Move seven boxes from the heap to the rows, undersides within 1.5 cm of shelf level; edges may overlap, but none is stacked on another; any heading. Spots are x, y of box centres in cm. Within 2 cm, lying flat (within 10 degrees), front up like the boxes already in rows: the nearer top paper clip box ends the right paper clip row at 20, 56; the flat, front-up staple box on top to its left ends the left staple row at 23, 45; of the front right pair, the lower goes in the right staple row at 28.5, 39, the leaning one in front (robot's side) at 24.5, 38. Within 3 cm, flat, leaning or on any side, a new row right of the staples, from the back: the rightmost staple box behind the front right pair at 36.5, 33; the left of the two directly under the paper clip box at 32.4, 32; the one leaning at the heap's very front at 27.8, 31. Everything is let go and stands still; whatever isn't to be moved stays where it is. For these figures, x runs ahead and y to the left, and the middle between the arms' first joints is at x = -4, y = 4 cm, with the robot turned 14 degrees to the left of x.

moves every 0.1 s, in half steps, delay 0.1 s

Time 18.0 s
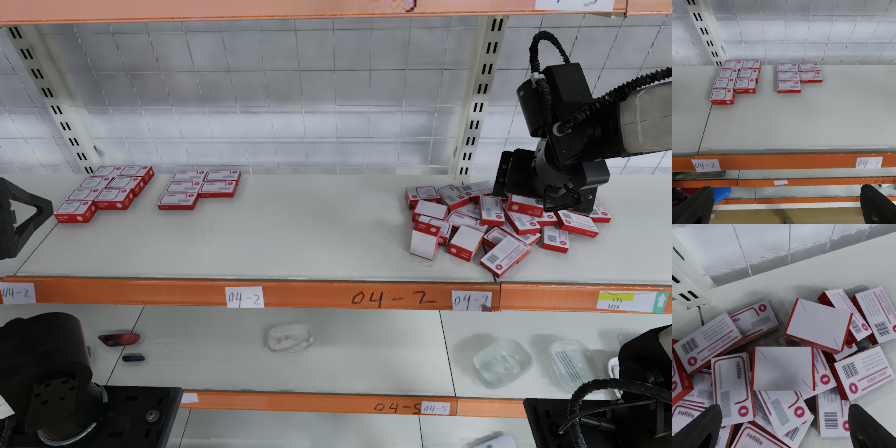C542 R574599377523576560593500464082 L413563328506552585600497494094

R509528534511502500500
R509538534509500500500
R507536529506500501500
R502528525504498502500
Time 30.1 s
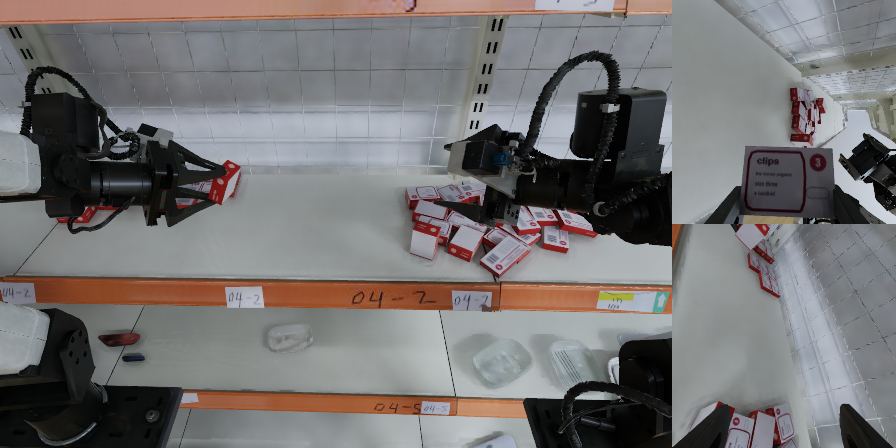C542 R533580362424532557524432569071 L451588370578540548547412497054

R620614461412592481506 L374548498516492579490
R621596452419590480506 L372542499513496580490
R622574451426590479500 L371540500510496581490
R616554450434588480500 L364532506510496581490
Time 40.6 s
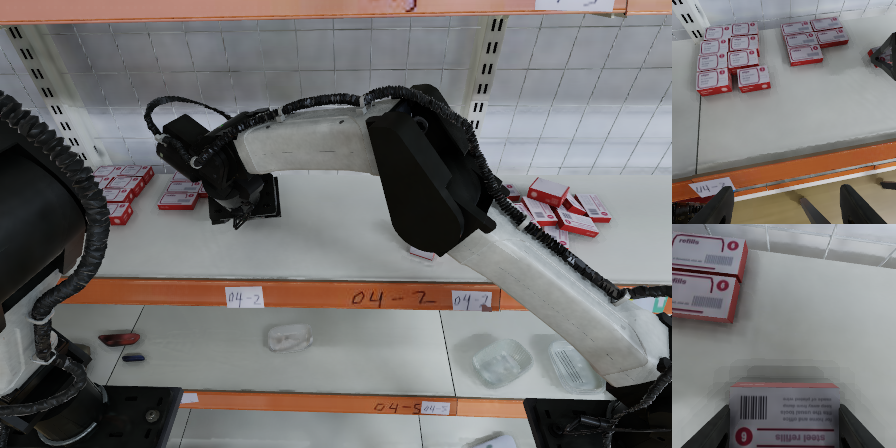C542 R458613388495577563599497511064 L398586343517564575598499479068

R499508497
R500510496
R500508496
R499504497
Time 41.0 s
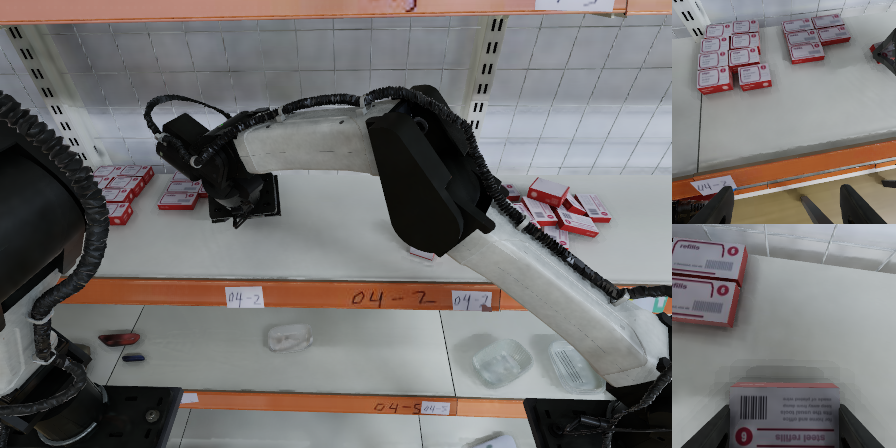C542 R458613388496577564599497511064 L397586342516565574598499479068

hold
hold
hold
hold
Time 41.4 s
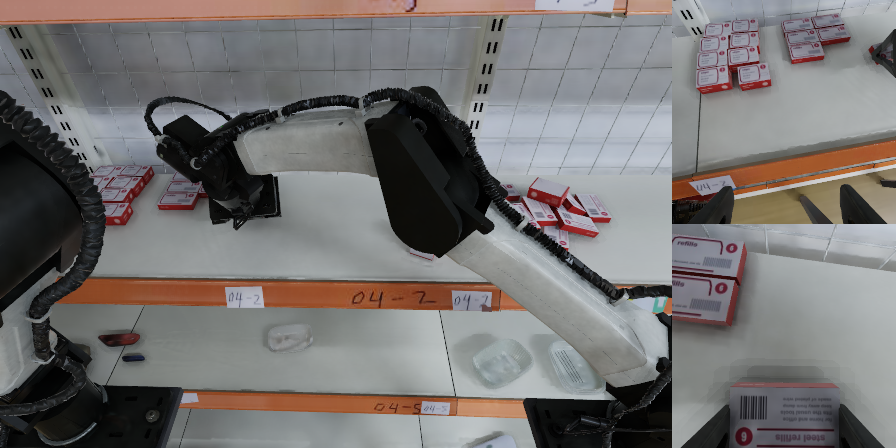C542 R458614388496577563599497511064 L397586342517565574598498479068

hold
R501500498497500501529
R501500498497500501529
R501500498497500501519
hold
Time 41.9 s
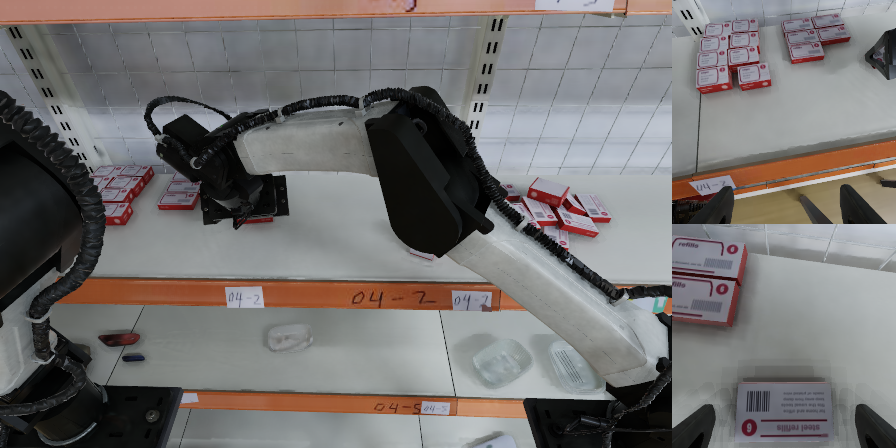C542 R458614388496577564599497511091 L397586342517565574598498479068

R502490486498500499500
R504478476497500497500
R504470471
R503460469
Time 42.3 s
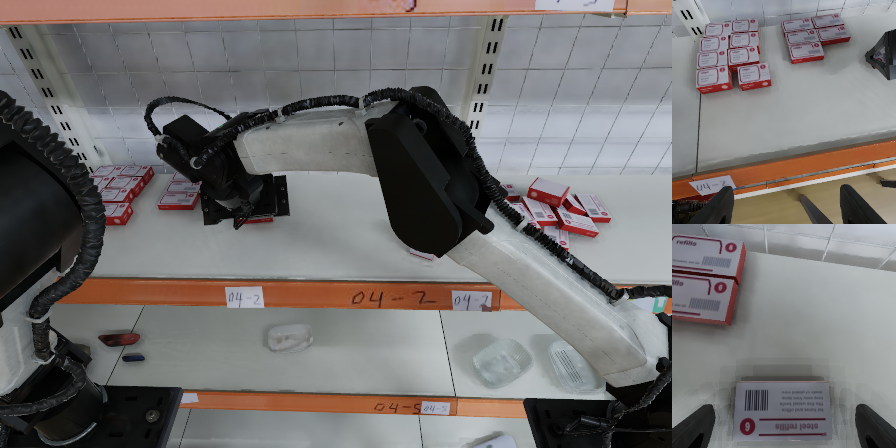C542 R459614388497578563599496511091 L397586342517565574598498479068

R502440466504502500500
R507426464509504500500
R522402464522510501500
R538378464532516501500
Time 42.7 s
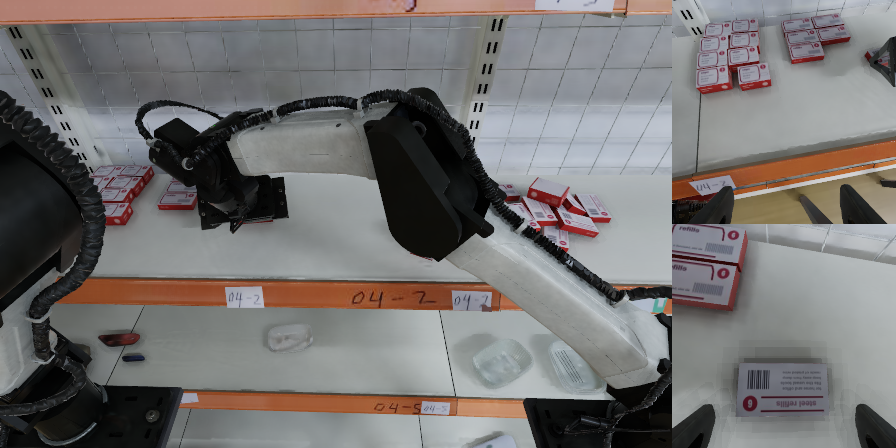C542 R459612384499578563599493511091 L397586342517565574598498479068

R569382452537518501500
R588394443539516500500
R615426441525508502500
R623446449512500507500
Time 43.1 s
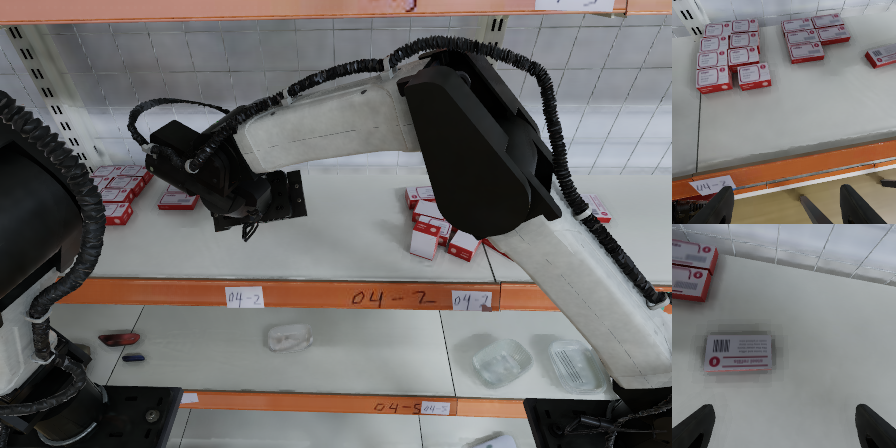C542 R471602375508570571598483506091 L397586342517565574598499479068

R632456462499494513495
R631458470491488516495
R635462480485484520492
R640468485480482520494
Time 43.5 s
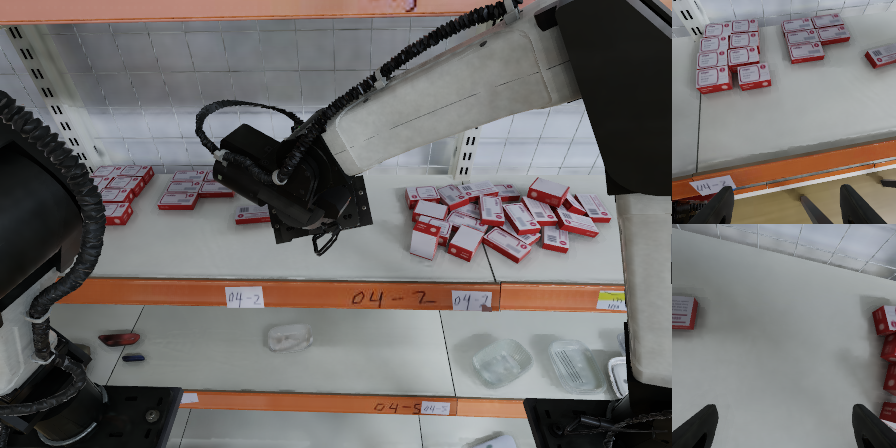C542 R495599367508571570598482508086 L397586342517565574598499479068

R639476486478478521491
R636482488476474520494
R638492484474470519491
R638500479475468517493
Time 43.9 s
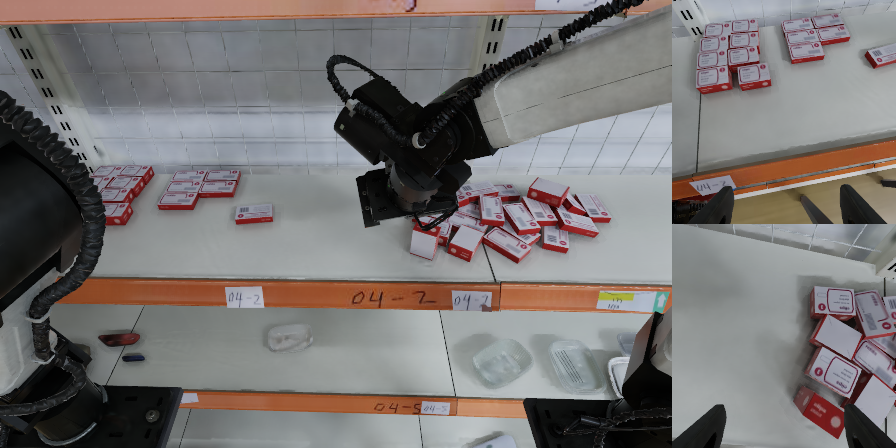C542 R523595366501579561599490512075 L397586342517565574598499479068

R633508475478468516491
R625514474478470515494
R616514483487472514494
R609512491496474514500
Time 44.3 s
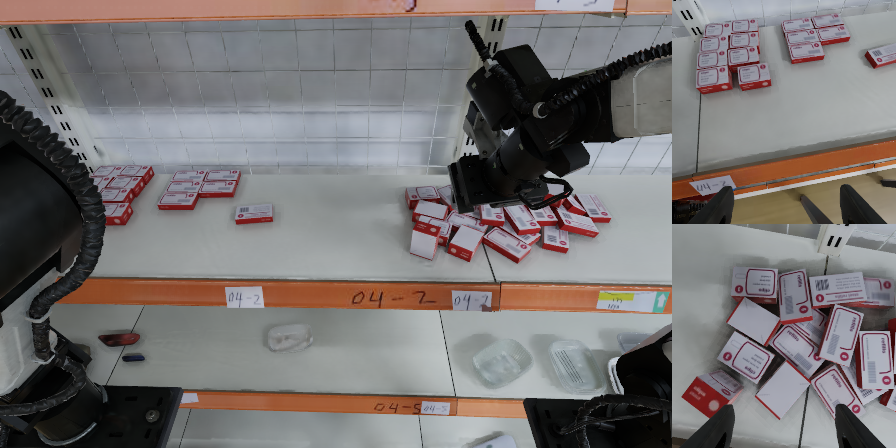C542 R551595368495585553599497514065 L397586342517565574598499479068

R601518494504480511500
R592520499510484507500
R557530510515488506500
R530534522518490504500
